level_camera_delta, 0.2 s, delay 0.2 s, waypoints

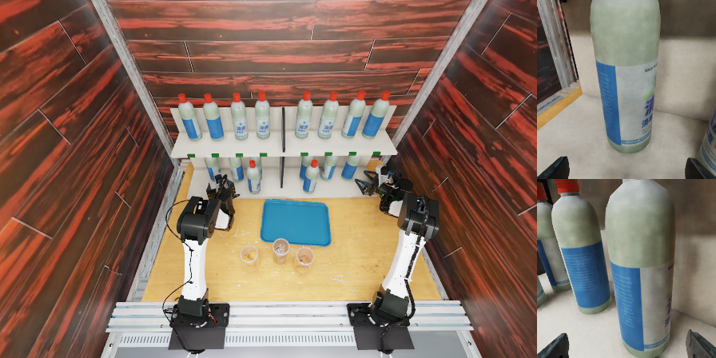R 441 807 665, -69 1 72, 72 8 69, 81. L -248 819 641, -38 9 92, 92 4 38, 81. Camera 902, -1 78 63, 100 1 0

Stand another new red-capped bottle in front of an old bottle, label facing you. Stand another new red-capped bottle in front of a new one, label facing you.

R507487509506497496501 L496479511508500500501
